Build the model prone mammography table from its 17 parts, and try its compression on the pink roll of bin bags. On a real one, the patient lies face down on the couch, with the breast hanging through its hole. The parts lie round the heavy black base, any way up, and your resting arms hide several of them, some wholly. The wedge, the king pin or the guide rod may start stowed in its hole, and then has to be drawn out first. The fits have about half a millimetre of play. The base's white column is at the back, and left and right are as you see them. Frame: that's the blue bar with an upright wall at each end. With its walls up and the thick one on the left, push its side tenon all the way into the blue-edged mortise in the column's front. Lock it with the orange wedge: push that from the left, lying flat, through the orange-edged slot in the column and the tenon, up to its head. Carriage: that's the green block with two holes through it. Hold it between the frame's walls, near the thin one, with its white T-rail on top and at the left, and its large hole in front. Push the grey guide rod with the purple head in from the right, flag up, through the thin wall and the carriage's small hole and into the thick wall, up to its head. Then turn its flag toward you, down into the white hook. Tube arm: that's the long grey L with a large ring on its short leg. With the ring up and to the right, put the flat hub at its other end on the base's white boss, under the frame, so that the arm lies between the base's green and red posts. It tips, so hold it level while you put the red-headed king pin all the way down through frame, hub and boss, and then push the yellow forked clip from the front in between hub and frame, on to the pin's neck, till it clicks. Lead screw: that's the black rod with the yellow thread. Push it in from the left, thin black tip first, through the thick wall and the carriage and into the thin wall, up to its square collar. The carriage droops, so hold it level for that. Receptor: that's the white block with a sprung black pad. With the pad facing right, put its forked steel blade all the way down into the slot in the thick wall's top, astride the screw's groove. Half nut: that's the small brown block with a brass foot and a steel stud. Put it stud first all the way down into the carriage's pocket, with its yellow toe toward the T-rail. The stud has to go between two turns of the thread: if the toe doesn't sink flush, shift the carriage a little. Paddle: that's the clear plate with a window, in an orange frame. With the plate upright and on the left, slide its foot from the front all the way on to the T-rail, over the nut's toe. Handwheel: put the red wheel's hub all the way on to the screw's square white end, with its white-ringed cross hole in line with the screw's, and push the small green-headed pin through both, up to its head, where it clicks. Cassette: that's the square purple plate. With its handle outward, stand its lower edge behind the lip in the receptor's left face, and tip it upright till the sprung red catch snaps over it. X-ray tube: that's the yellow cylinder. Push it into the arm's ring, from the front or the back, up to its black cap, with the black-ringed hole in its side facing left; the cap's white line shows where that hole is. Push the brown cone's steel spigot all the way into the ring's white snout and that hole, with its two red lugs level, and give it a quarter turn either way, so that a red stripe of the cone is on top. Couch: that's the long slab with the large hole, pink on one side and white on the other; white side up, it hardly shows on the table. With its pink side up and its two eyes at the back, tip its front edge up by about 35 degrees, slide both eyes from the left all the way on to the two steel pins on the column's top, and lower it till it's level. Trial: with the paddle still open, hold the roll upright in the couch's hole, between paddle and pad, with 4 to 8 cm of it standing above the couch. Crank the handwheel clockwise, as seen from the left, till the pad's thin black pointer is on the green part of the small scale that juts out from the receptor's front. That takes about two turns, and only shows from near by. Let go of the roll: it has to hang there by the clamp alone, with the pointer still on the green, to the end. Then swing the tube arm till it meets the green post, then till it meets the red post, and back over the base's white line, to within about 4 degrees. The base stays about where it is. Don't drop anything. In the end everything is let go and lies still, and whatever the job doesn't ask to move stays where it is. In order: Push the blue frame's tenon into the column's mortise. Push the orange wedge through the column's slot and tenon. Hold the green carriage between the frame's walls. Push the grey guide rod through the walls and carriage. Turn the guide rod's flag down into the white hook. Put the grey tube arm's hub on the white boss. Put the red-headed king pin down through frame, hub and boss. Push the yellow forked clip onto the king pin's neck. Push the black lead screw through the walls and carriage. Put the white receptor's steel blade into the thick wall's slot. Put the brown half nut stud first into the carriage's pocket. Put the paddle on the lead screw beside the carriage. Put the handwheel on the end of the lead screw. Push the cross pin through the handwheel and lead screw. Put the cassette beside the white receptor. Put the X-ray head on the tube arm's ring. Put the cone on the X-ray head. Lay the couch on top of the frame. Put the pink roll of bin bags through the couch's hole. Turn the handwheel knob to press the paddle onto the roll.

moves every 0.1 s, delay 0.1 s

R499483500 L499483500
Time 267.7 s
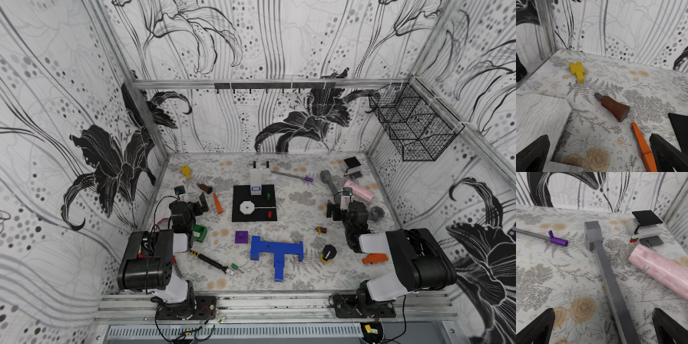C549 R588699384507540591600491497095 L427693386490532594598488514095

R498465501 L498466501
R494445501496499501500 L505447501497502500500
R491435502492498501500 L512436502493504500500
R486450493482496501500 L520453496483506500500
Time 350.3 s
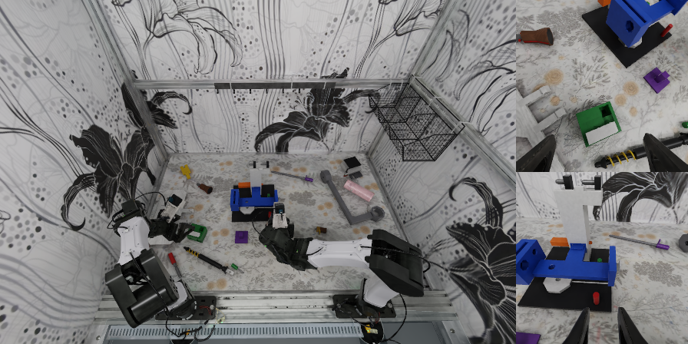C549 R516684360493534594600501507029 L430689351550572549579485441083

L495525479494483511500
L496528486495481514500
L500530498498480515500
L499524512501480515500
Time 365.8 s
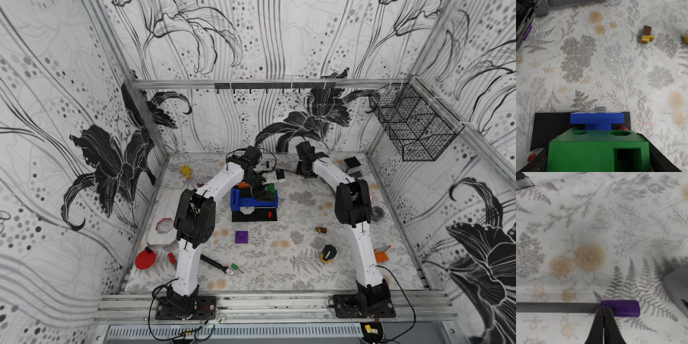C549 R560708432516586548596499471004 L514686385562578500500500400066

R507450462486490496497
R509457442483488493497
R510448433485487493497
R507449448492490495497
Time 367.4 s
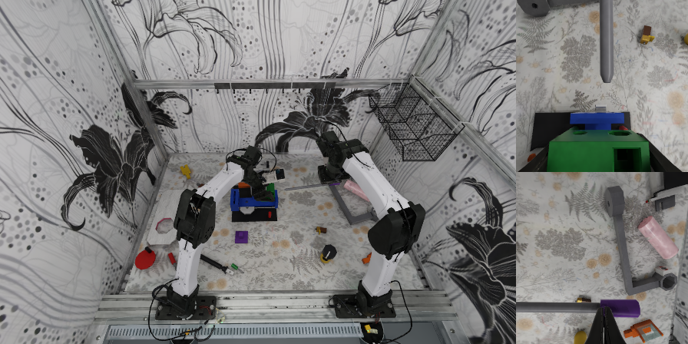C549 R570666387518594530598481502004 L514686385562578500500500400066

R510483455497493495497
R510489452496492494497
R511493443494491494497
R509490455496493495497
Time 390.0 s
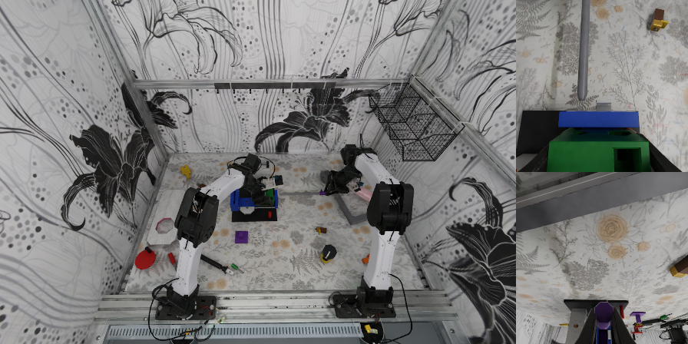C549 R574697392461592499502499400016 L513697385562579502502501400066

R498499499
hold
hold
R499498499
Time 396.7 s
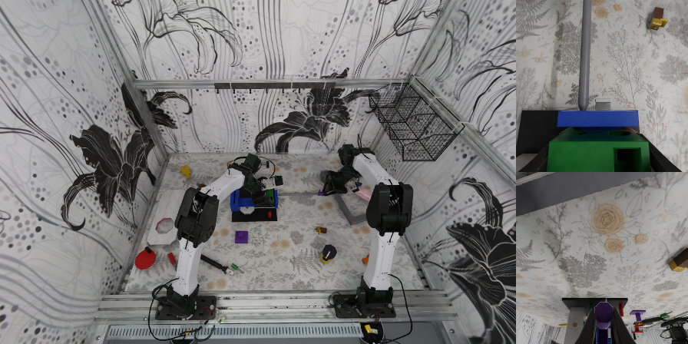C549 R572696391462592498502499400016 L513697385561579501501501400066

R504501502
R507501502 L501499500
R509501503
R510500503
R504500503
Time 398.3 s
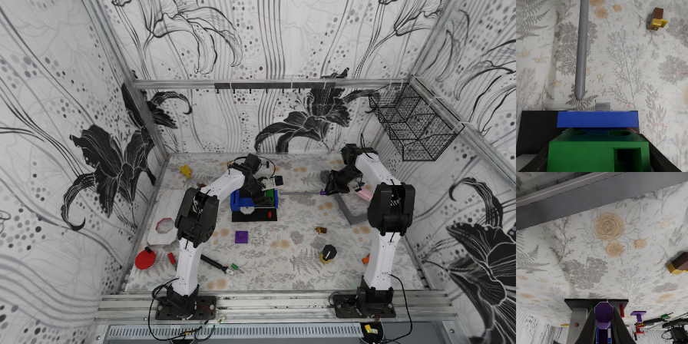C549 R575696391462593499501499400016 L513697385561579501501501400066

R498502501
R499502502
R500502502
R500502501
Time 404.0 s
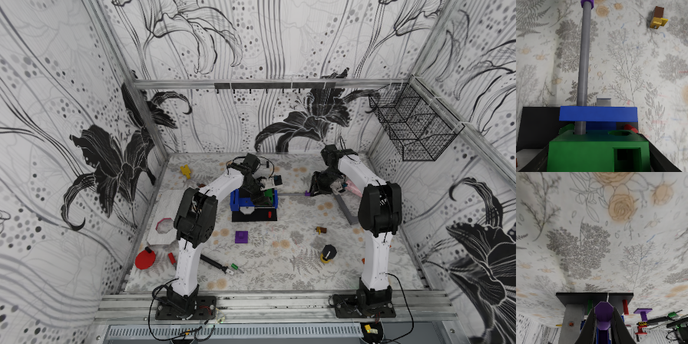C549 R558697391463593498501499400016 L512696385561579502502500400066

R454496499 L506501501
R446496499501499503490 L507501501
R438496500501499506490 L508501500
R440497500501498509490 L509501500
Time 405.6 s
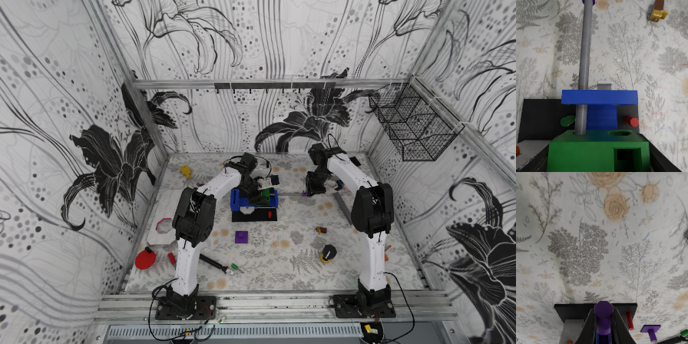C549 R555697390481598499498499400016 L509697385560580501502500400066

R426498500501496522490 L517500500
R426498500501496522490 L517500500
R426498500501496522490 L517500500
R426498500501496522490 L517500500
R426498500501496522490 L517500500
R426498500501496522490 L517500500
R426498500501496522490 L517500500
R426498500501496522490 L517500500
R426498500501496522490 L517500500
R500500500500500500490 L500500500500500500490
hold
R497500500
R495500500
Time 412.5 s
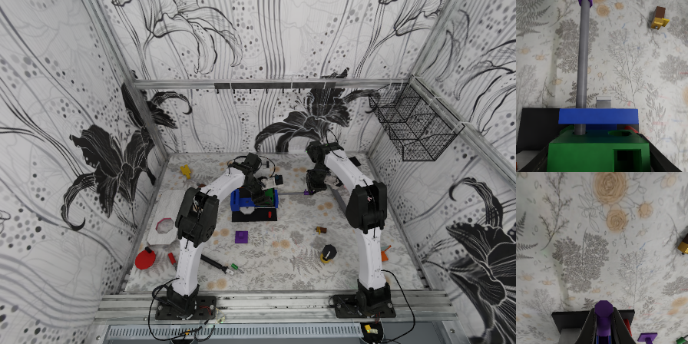C549 R557696392490599495502495400015 L513696385560580501502500400066

R498500501 L489502500497498502490
R498500501 L490502500497498502490
R499500501500500500518 L492502498498499502490
R500500500500500500518 L492502498
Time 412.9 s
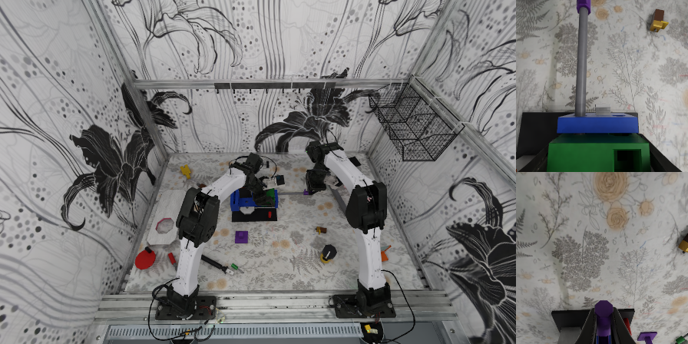C549 R556696392489599496502496400016 L514696385560580501502500400066

R501500500500500500515 L494502498
R502500499 L495502499
R502500497 L495501499
R502500497 L497501499
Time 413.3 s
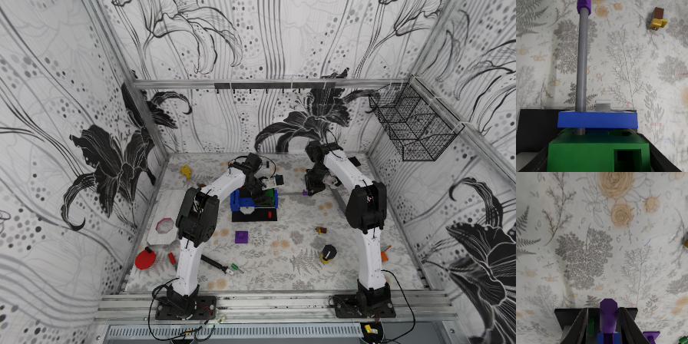C549 R556696393488599497501497400032 L513696385560580500502499400066

R502500497 L497501499
R502500497 L498501499
R502500497 L498501500
R502500498 L498501500
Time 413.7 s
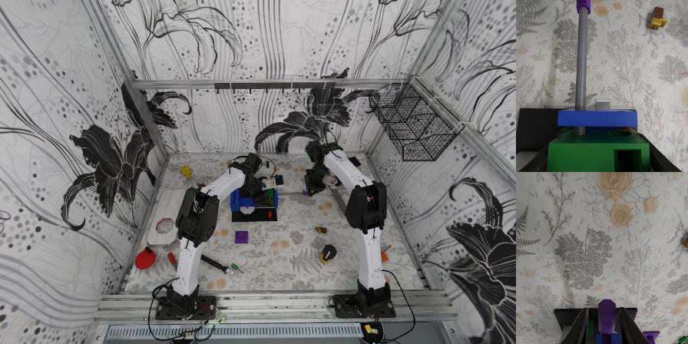C549 R556696393488599497501497400032 L513697385560580500502499400066

R502500499 L498501499
hold
hold
hold
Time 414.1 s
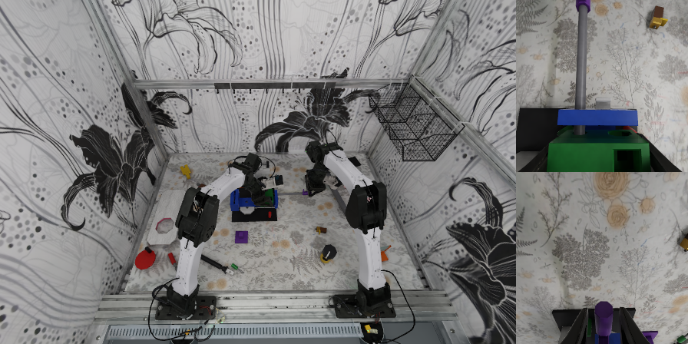C549 R556696392489599496502496400032 L513697385560580500502499400066

hold
R505486502
R508473503500501501500
R512469502498500508500
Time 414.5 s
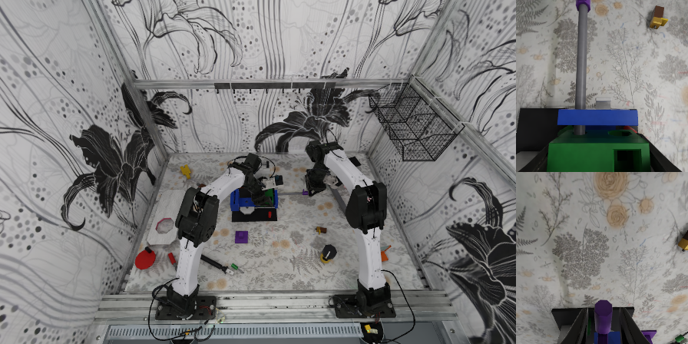C549 R556693392488599497502497400032 L513697385560580501502499400066

R517478497494500515500
R519492492491499520500
R515498492491498523500
R507497495495497525500
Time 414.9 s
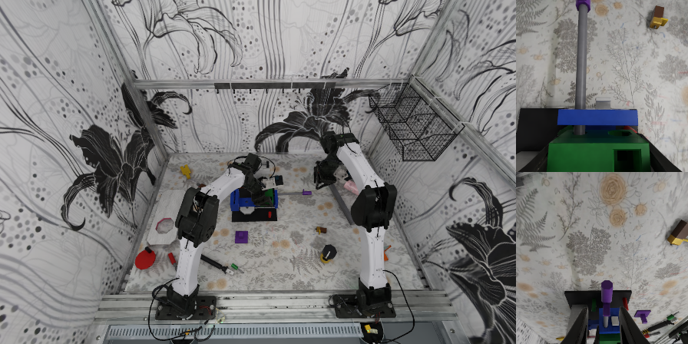C549 R563684393476597496501497400032 L513697385560580501502499400066

R502497496497497526500
R499498497500498527500
R498496500502499528500
R491498502504499521500
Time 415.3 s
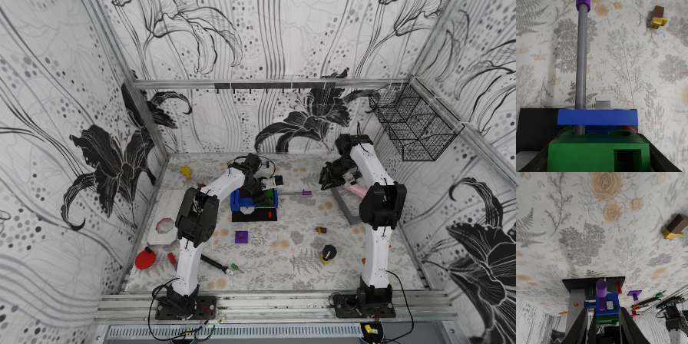C549 R567685392455589491502491400032 L513697385560580501502499400066

R486495505507499515500
R484496504507499509500
R483495504507499507500
R484494504507499505500
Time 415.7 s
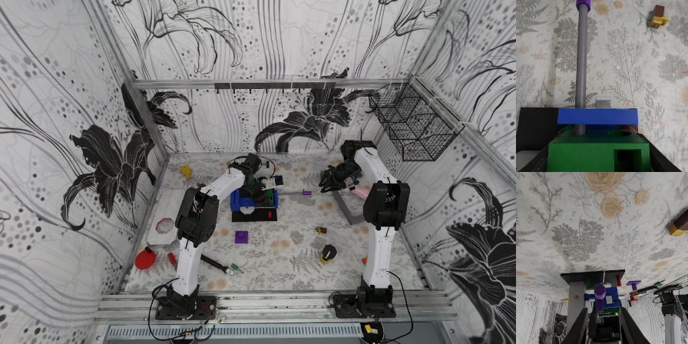C549 R567688392445583491502491400032 L512697385560580501502499400066

R485495504506499505500
R486496503505500504500
R487496502505500504500
R489494502504500503500
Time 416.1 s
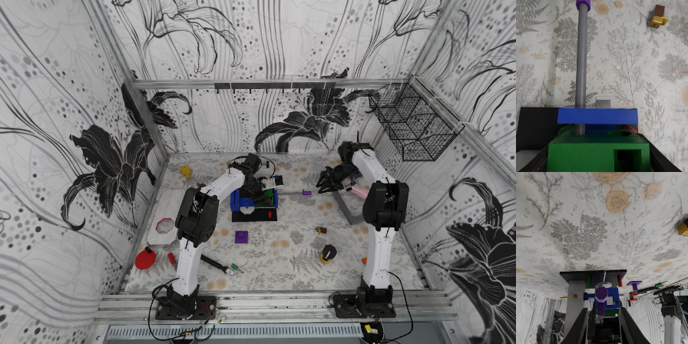C549 R564690392443582493504494400032 L512697385560580501502499400066

R491491503504501503500
R492489503504501503500
R492489502503501503500
R493489502503501503500
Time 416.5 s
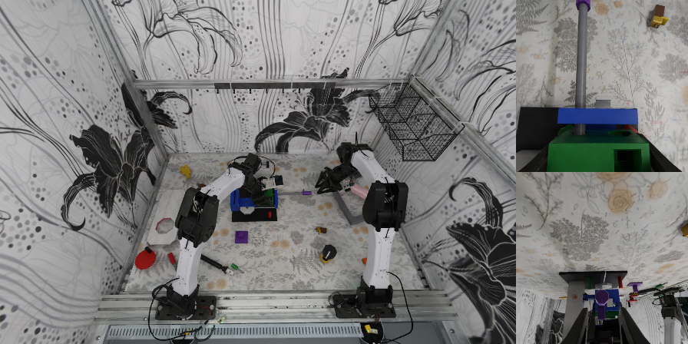C549 R563691392443582493504495400032 L512697385560580501502499400066

R493489501503501503500
R494491501503501503500
R495494500
R497498501
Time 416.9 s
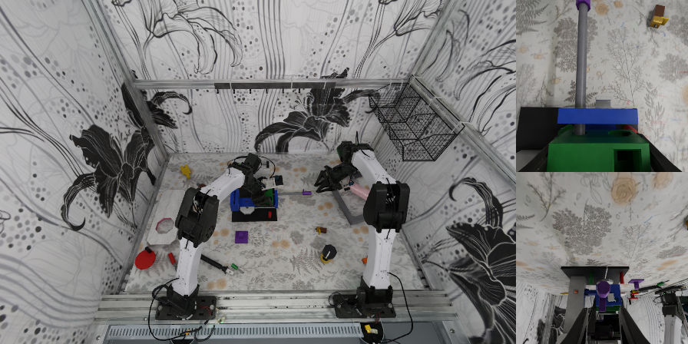C549 R562689392441581496504497400032 L512697385560580501502499400066

hold
R500502500
R501503500
R501503500
R501503500
R501502499
R501502499
R501502499
hold
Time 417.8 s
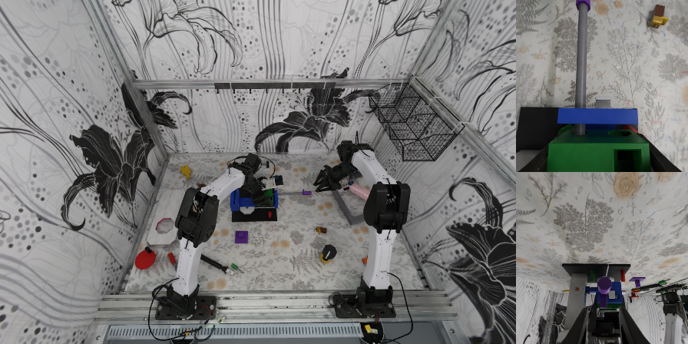C549 R561688392440580496503498400032 L512697385560580501502499400066

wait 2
R495509500499500499500
R491515499498499500500
R490515500
R489515501
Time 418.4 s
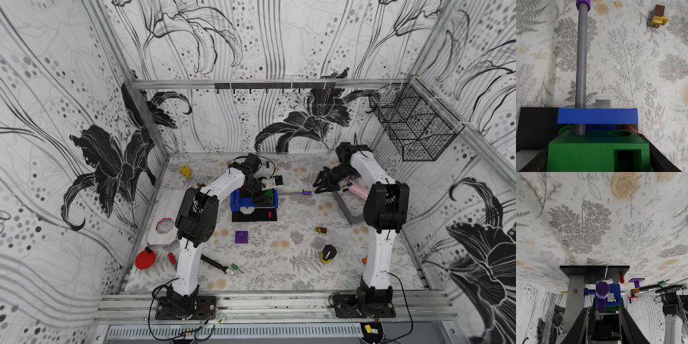C549 R561690392440580495504497400032 L512697385560580501502499400066

R490515502
R491516502
R492513503
R493511503
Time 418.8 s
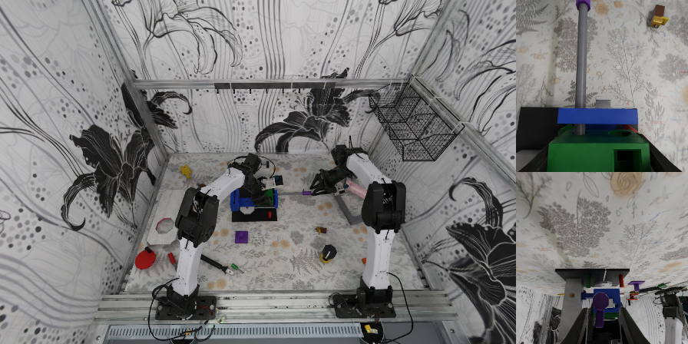C549 R558693391440580494505497400032 L512697385560580501502499400066

R493512502
R492512502
R493510502
R495507502
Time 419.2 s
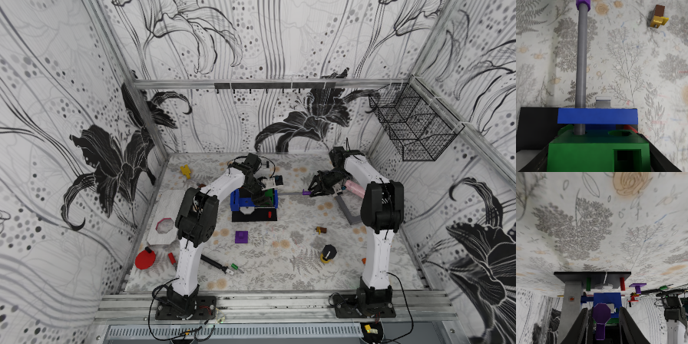C549 R556696391440580495505497400032 L512697385560580501502499400066

R497506502
R498505501499501500468
R498504501499501500468
R498504501498501500486
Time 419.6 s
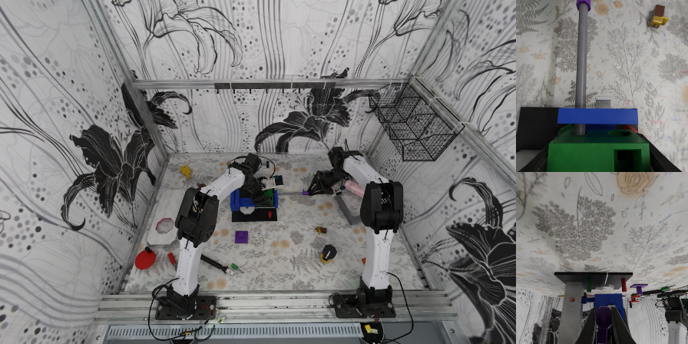C549 R555697392440580495505497400016 L512697385560580501502500400066

R498504501499500500486
R498504501499500500486
R498504501
R498504501
R498504501
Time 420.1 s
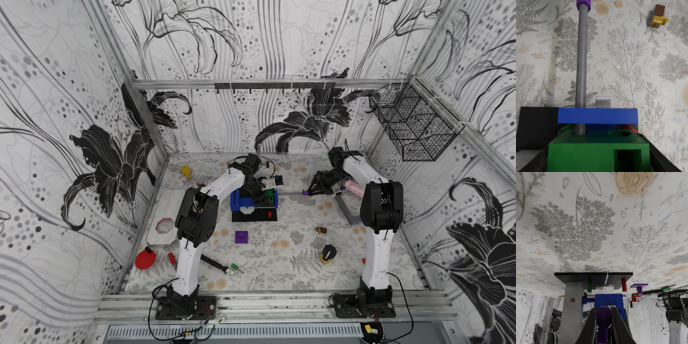C549 R555697392440580495504497400016 L512697385559580501502500400066

R499503501
R499503501
R499502501
hold
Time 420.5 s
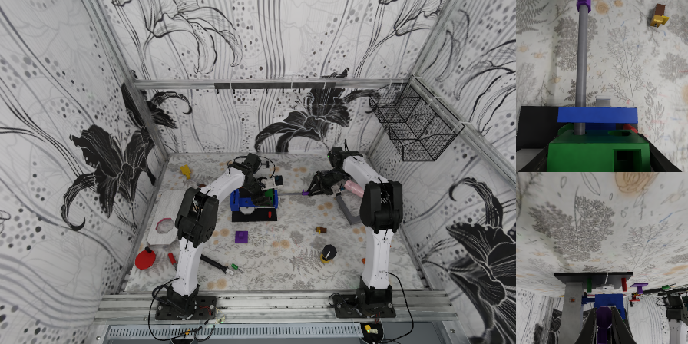C549 R555697392439579495504496400016 L512697385559581501502500400066

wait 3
R496500499503501499490 L503501500
R492499497505502499490 L505501501
R482499495505502499490 L504501501
R473497496504502499490 L504502502
R465496497 L505502502
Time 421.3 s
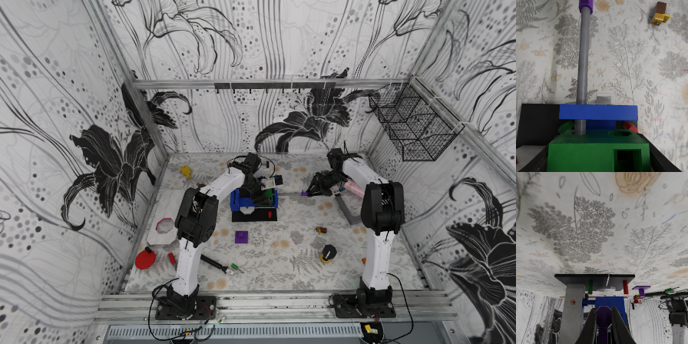C549 R554698391441581498502499400016 L511696385558582501503499400066

R458496497 L507502502501501497490
R453496496500500504490 L509502501501502496490
R449495496500499506490 L512502501501502496490
R448494496500499508490 L515503501501502495490
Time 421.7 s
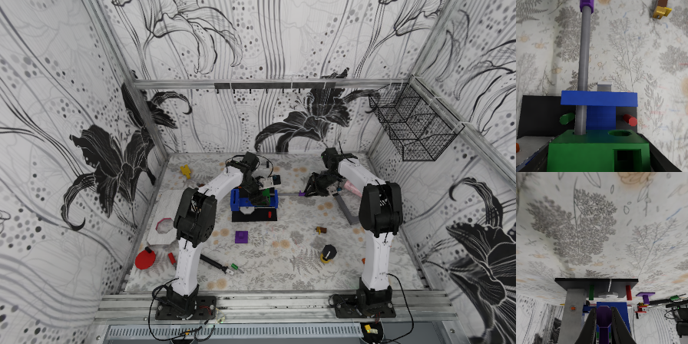C549 R551699391447585499500500400016 L508696385556583501504499400066

R447493496500498510490 L518503502501502494490
R445492496500498511490 L519503502501502494490
R442492496501497513490 L520503502501502493490
R439492496501497514490 L520503502501502493490
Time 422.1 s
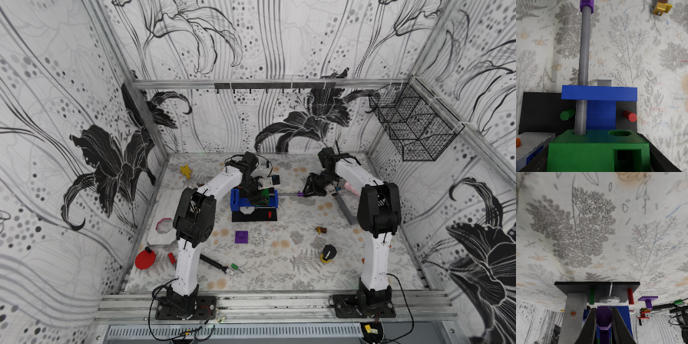C549 R550699391451587500499499400016 L508696385555584501504499400066

R437491496501497515490 L520504502501502493490
R435491496501496516490 L520504502501502493490
R434491496501496517490 L520504502501502493490
R433491496501495519490 L520504502501502493490
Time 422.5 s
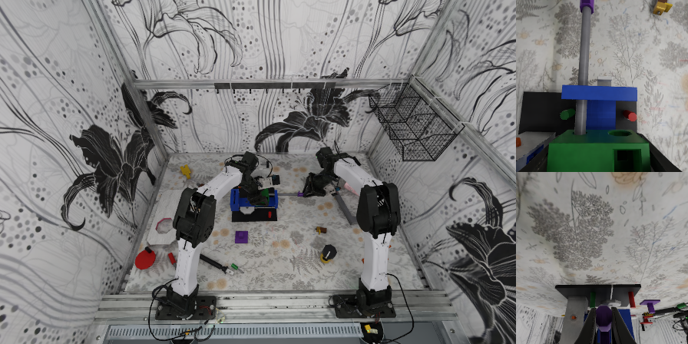C549 R550699391455589501497499400016 L507696385555584501504499400066

R432491496501495520490 L520504502500502493490
R431490496501495520490 L520504502500502493490
R431490496501494520490 L520504502500502493490
R431490496501494521490 L520504502500502493490
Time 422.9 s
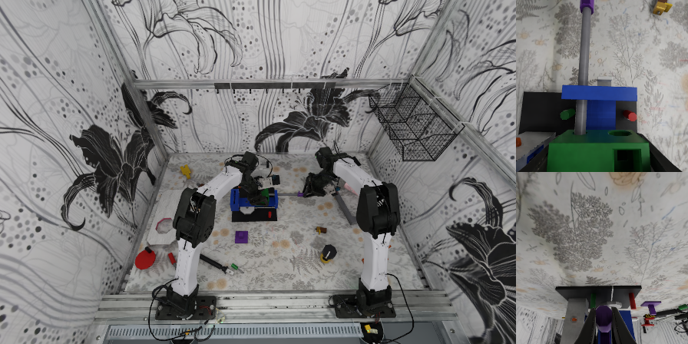C549 R550699391456590501496499400016 L507696385555584501504499400066

R431490496501494521490 L520504502500502493490
R431490496501494521490 L520504502500502493490
R431490496501494521490 L520504502500502493490
R431490496501494522490 L520504502500502493490
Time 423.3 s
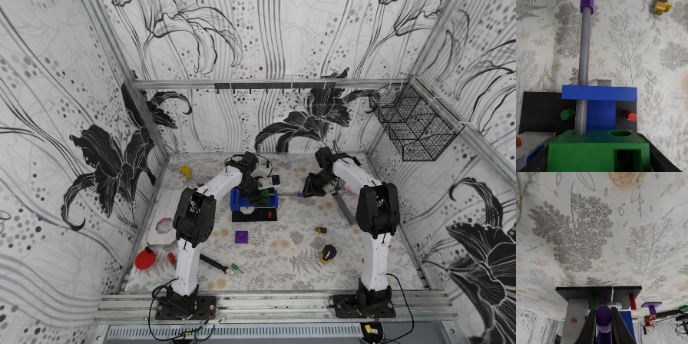C549 R550699391457590501496499400016 L507696385555584501504499400066

R431490496501494522490 L520504502500502493490
R431490496501494522490 L520504502500502493490
R431490496501494522490 L520504502500502493490
R431490496501494522490 L520504502500502493490
R431490496501494522490 L520504502500502493490
R431490496501494522490 L520504502500502493490
R431490496501494522490 L520504502500502493490
R500500500500500500490 L500500500500500500490
hold
R502500500
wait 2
R497497498497500499490 L509502500500501497490
R494494497495500497490 L516503500500502496490
R492493496494500496490 L520505501501502494490
